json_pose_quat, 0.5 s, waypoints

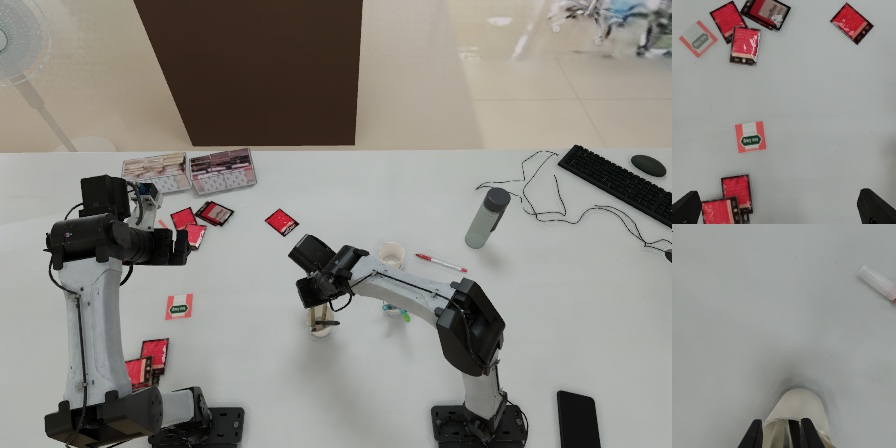R 266 60 104, 18 31 -93, 42 -88 -21, 24. L 276 347 307, 46 -2 -89, -2 -100 1, 95. Camera -128 7 976, 57 -1 -82, -1 -100 0
{"right": {"position": [0.266, 0.060, 0.104], "rotation": [0.133, -0.962, -0.202, -0.124], "gripper": 0.024}, "left": {"position": [0.276, 0.347, 0.307], "rotation": [0.008, 0.971, -0.007, 0.237], "gripper": 0.095}}

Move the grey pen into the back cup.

{"right": {"gripper": 0.002}}
